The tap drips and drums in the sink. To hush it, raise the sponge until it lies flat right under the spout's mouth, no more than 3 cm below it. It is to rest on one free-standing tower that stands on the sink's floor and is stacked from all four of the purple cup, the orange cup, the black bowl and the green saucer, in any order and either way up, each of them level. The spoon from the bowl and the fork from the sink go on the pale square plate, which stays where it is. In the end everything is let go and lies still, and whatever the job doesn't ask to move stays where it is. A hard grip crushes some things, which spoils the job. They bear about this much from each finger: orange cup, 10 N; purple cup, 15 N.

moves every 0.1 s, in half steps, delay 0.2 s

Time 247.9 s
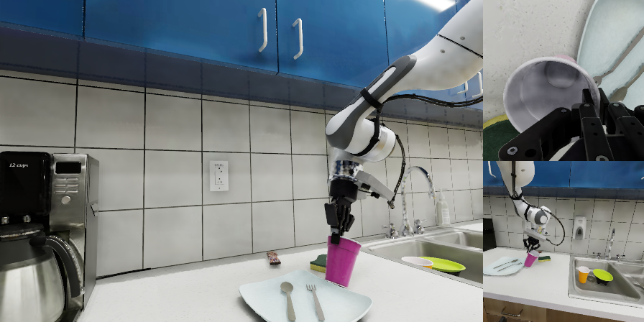C495 R564541409470592474430461440010e626428327

R535500533465506551500
R532500533466506554500
R527502533469506552500
R525502534474506547500
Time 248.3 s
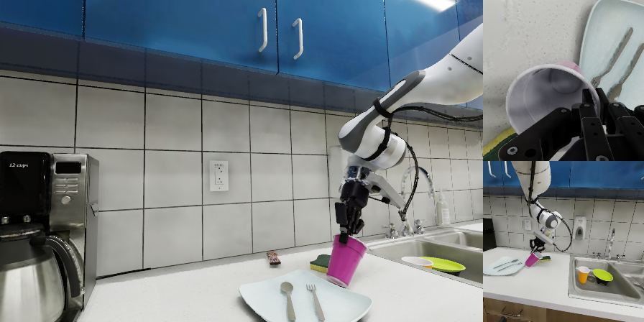C495 R571542412456582463434443452010e634436333

R526502532480506541500
R527500531484506537500
R515494522491504529500
R514494519493504526500
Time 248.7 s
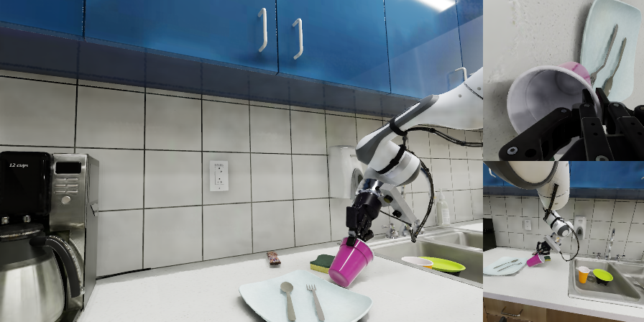C495 R577546416441567455443426464010e643449341

R514492517494502524500
R515492515495502522500
R510490510498502520500
R509492509499502518500
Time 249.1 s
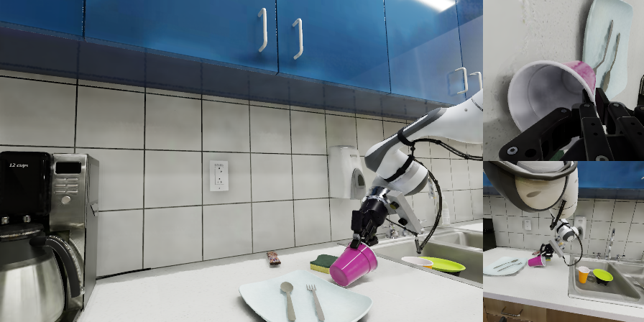C495 R581548419434559454449419470010e647457344

R506492506499500518500
R508490507498500517500
R510492508499500518500
R510492508499502518500
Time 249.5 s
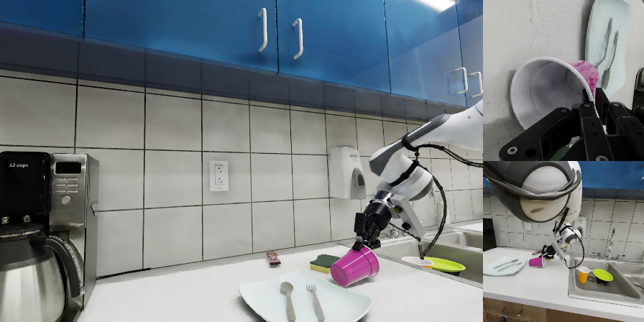C495 R582550420431556453451417472010e649461345

R506490506499502518500
R503486504500500516500
R501484503502500513500
R499484502503498511500e496494500
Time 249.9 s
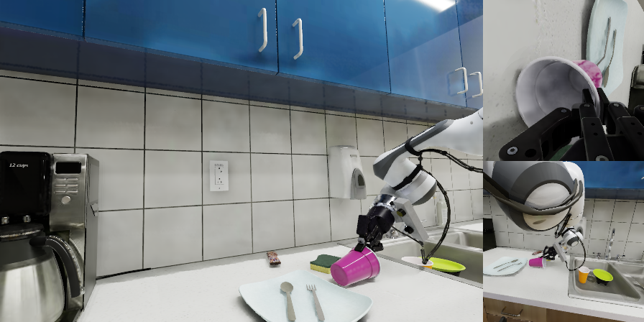C495 R584551421429553453454415474010e650464346

R500484500504498509500
R498484499504498509500
R500486500503498506500
R501488498
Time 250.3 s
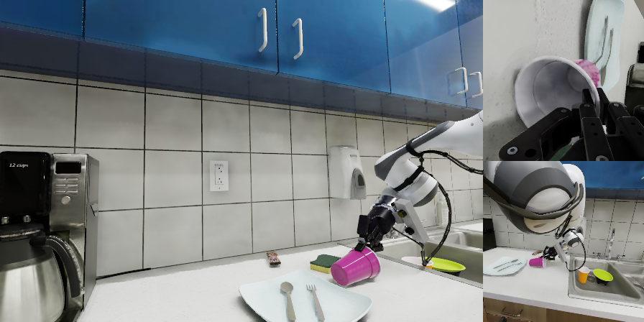C495 R584550422427550454457414474010e650465346

R501492498
R499496497
hold
hold
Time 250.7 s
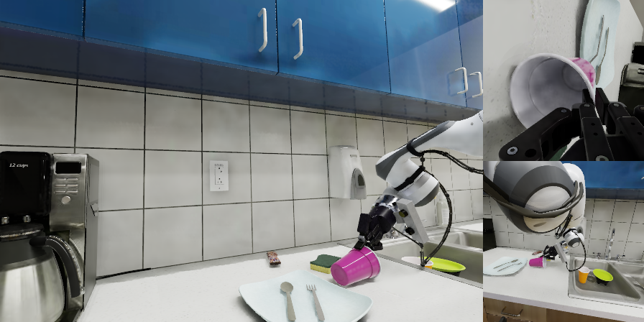C495 R584549422426549454459413473010e650464346

hold
R502502496
R502502496
R500502496
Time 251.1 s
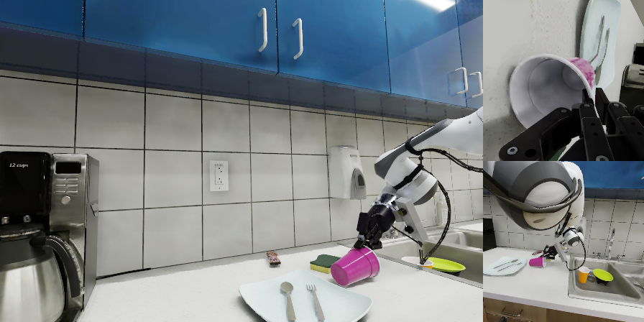C495 R584549422427550453458413473010e649463346

hold
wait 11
R498500504500500500536
R498500504500500500536
R499500502500502500534
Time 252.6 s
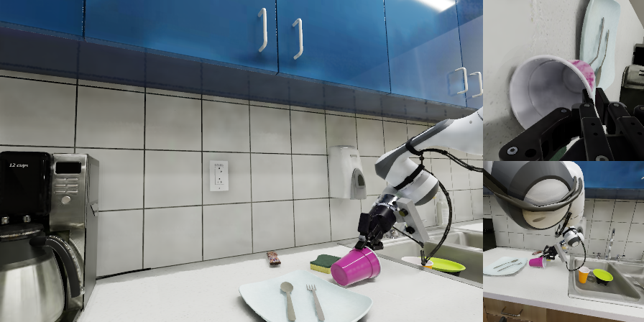C495 R584549421427550453458413473011e649463346

R501500503500502500525
R501502503500502500517
R499502502500500500508
hold
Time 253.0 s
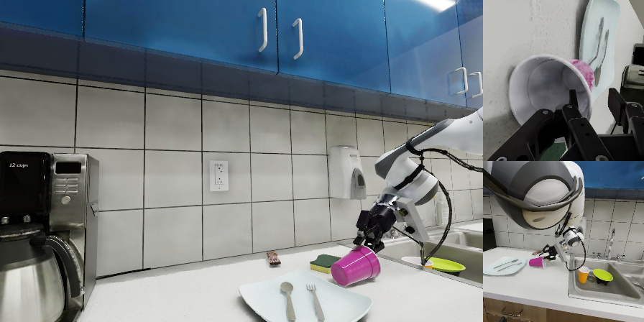C495 R584549421427550453458413473046e649463346

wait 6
R514492512
R528482520
R541468529
R552458533
R551444528499494497516
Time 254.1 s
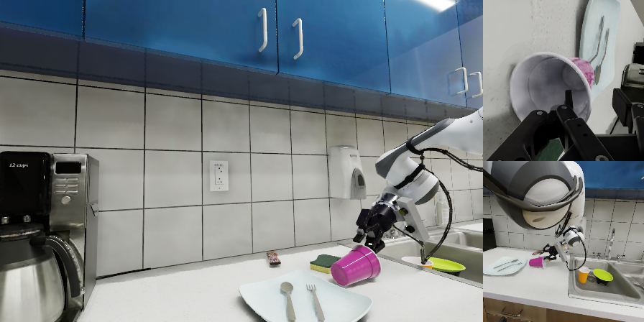C495 R585547423427550454458414472046e649463346

R546434525499490493516
R525452512504478484514
R508470502510468474505
R492488493514460467500
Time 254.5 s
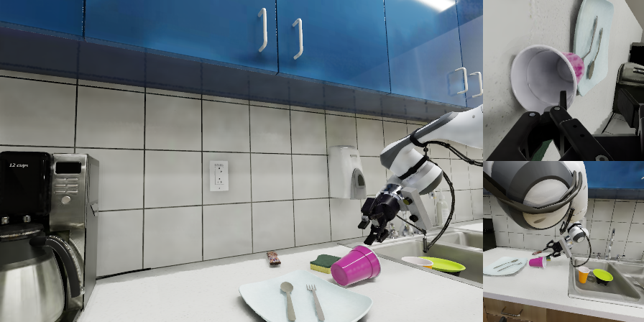C495 R591539426428552453458414469063e648463346

R486494488517456466500
R490496485519454465500
R499496486519454465500
R504494484519454465500
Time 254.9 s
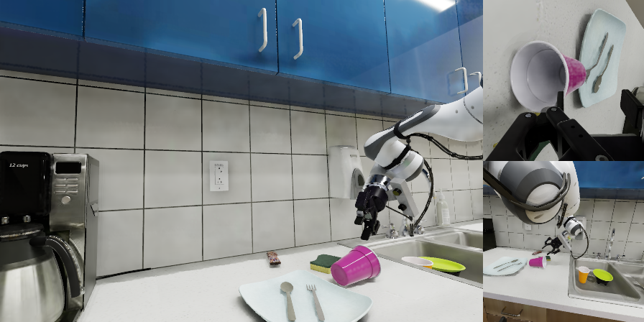C495 R587538425446565446454424455062e641460349

R507494483518456467500
R508494482518456467500
R507496479519454465500
R508498477519454465500
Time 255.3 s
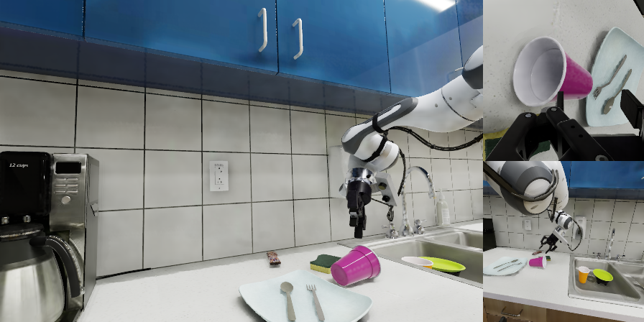C495 R584538424468577445454436438062e632456350

R507498479520454463500
R505498482522456464500e444442474
R504498484522456464500
R506496485522456464500
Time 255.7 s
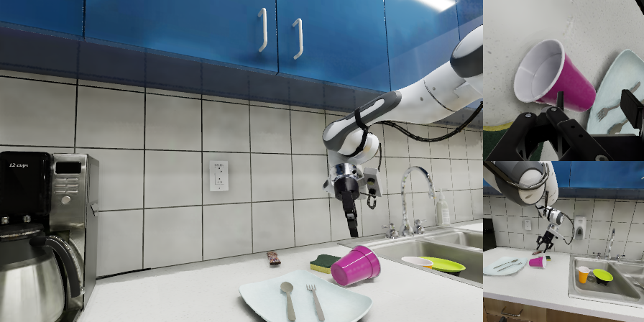C495 R581538422492585448461449423062e625450349

R509496487522454464500
R511498488522454464500
R512498491524456465500
R511500492524456465500
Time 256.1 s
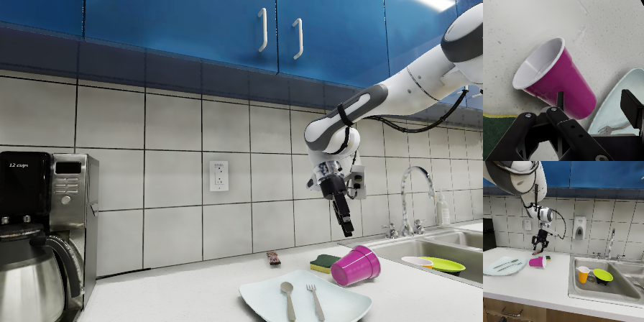C495 R578539420512589456470461413062e619445346

R511500492524456465500
R510498494525456463500
R507498495524456465500
R507498495524456465500
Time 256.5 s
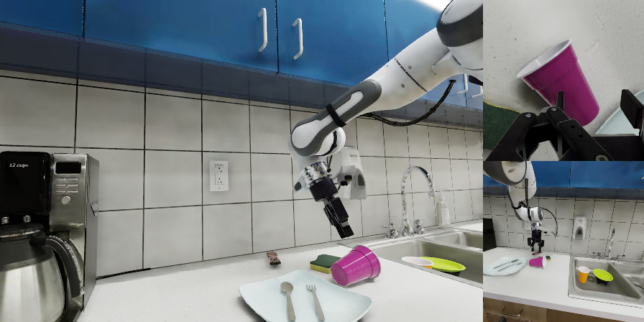C495 R575540418536589472487475404062e612439342

R506500497524456465500
R507500499526458464500
R506502501528458465500
R504502502528460465500
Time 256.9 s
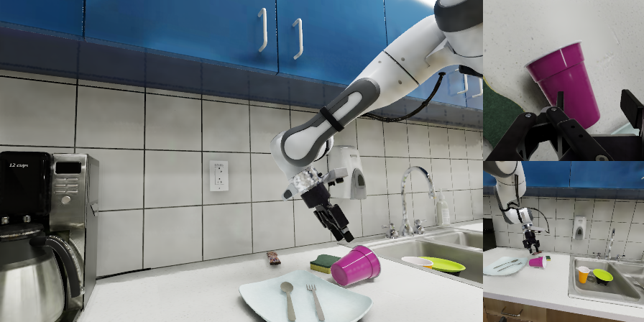C495 R573542416554584491507485401062e607436339

R504502502527460467500
R504496505522472476500
R504494505521476479500
R504492509522476480500
